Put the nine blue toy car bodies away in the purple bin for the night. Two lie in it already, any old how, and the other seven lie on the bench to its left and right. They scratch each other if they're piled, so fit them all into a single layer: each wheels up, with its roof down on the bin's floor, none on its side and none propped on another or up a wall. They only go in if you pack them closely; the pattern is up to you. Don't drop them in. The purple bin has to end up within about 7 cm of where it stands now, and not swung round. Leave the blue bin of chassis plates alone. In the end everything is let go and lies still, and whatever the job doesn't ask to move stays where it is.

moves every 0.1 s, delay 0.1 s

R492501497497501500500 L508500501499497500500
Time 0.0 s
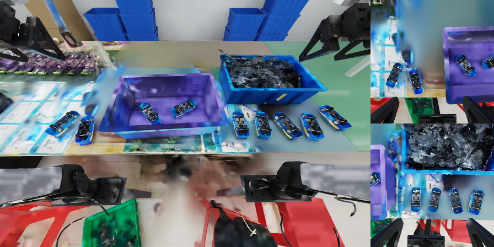C557 R587539324500589546600498502092 L411539322502589545600497501092

R485501494495501500500 L516500503498494500500
R472505489493502501500 L530500505496488500500
R465508485492504501500 L538500507495483500500
R462519482489506501500 L548498509497475499500
R465531479485508501500 L553498508500468498500
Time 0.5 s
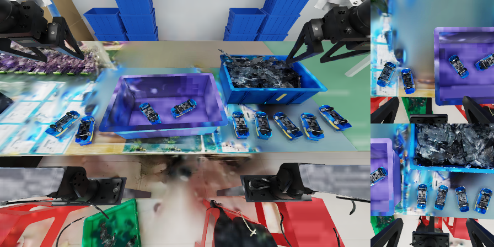C557 R577541323498591541600499506092 L424540325501591542600497505092

R475543480484509500500 L555503507501463495500
R485547484486509499500 L554508508501460492500
R493547491492507498500 L546519508497461493500
R495543498498506499500 L541528508494464494500
R495539502503504499500 L529537505491470498500
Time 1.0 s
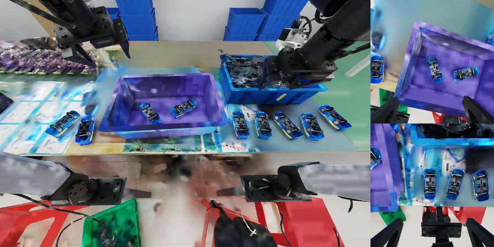C557 R567560317500598521600500502092 L451545330495592538593490536092

R495535504506503500500 L521542502489475501500
R494534506507502500500 L512544500490482504500
R494535507507502500500 L507547498490487505500
R494536508507502500500 L502550497492492505500
R494536508507502500500 L501550499495495504500
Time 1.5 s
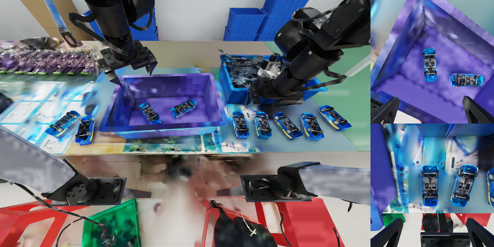C557 R566578315501598519600499500092 L459563331487597523581497558092

R494535508507502500500 L501549500498497502500
R493533508507502500500 L502547502
R494527509506502500500 L503545503
R495522509506502500500 L504542504
R497512508505502500500 L505535505503500499500
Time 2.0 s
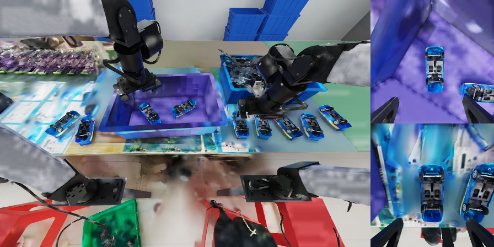C557 R564593315501598521600499500092 L459582330484597517579502561092

R498507505503501500500 L505529504
R499502504 L504518503
R500502501 L503511501
R500503499 L501507500
R500503499 L500507497
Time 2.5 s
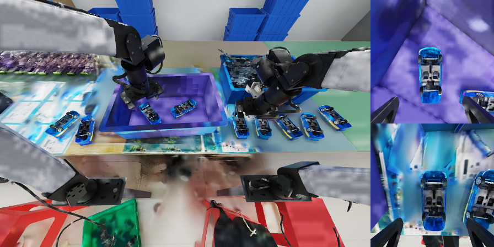C557 R563595317500597525600500499092 L460590332486597521579498561092

R500503498 L499507495498500503500
R500503498 L498507494497500503500
R501503498 L498507494497500503500
R501503498 L497507494497500503500
R500503498 L497507494497500503500
R500503498 L497507494497500503500
R500503498 L497507494497500504500
R501503498 L497507494497500504500
R501503498 L497506495497500503500
R501503498 L497504496498500503500
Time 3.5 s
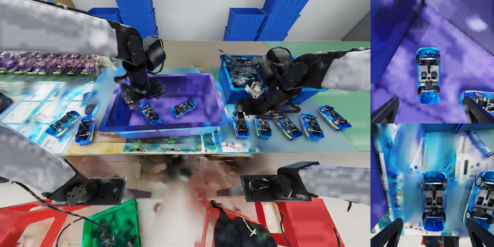C557 R563595317500597525600500499092 L460590332486597521579498561092

R501503498 L497504496498500503500
R501503498 L497504496498500503500
R500502498 L497504496498500503500
L497504496498500503500
L497504496
L497503496
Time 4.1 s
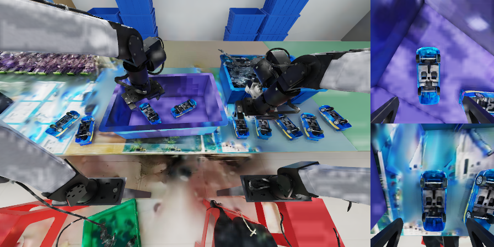C557 R563595317501597525600500499092 L461591332486597521580498561092

L496502497
L496501497
L496500497
L496500497
L496500497
L497506499500500501500
L498511501501500501500
L499519502
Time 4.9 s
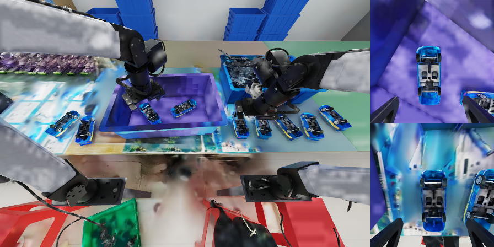C557 R563595317501597525600499498092 L460592331485597520580500561092

L502522505
L503524506503501499500
L503522507503501499500
L504517508504500498500
L504513509504500498500
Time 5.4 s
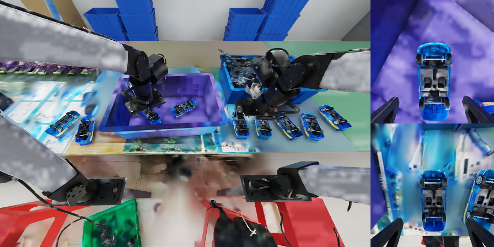C557 R563595317501597525600499498092 L459602329484597518580502560092

L504511508504500498500
L503510506503500499500
L502509505
L501508504
L500508503501500500500
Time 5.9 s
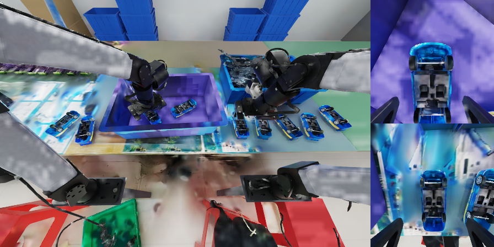C557 R563595317501597525600499498092 L460606330484597519580501560092

L500507502
L500505503
L501502503
L501500504
L501500504
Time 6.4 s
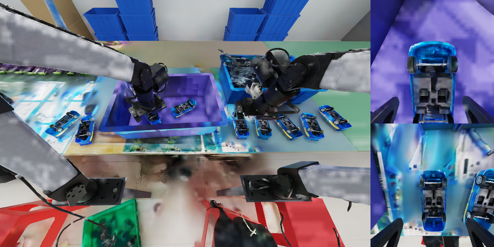C557 R563595317501597525600499498092 L460608330484597519580502560092

L501500503
L501500503
L501500503
L501500503
L501500503
L500500503
L500501502
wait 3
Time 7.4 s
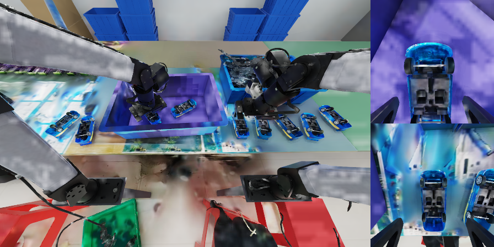C557 R563595317501597525600499498092 L460608331485597520580500560092

hold
L499500500500500500460
L499500500500500500460
L500500500500500500463
L500499500500500500483
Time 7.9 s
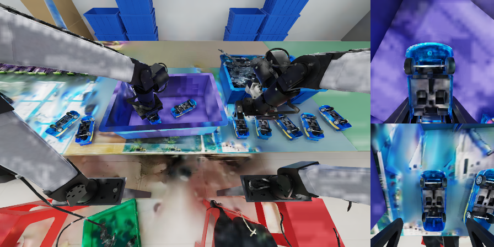C557 R563595317501597525600499498092 L460609331484597520580500560052

L500499500500500500487
L500499500500500500487
L500499500500500500487
L500491500
L500482500
L500469500
L500455501
L501437501501503499490
L499425499502505499490
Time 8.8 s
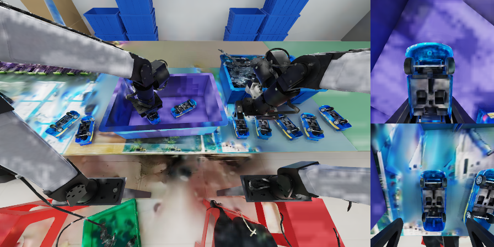C557 R563595317501597525600499498092 L460604331484597519580502560050

L495424493501517499490
L492430488500529499490
L490451483499538500490
L492468483498544499490
L493481485498546498490
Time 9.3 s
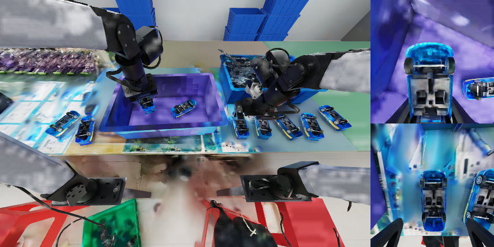C557 R563595317501597525600499498092 L460583331490596526592499540050

L494490484497548497490
L498491487499549496490
L502488491501550493490
L505486493502551492490
L506485494502551491490
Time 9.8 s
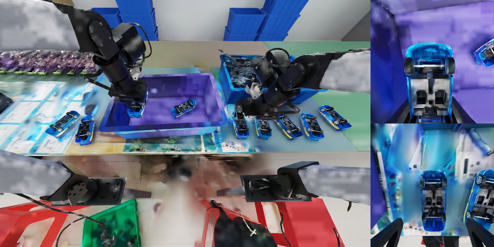C557 R563595317501597525600499498092 L455583324500598520599502489050

L507486493502551491490
L506487491502552490490
L506487489502552490490
L505486486501552490490
L505486485500552491490
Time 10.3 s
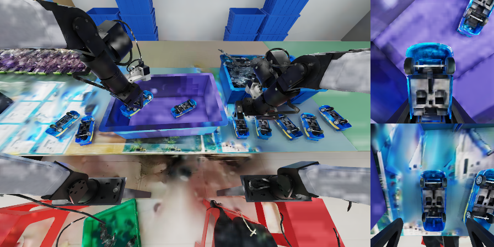C557 R563595317501597525600499498092 L454583323514598514579498438050

L504486483499551491490
L504486484498551492490
L504486485497551492490
L504489485497549492490
L503491483496546492490
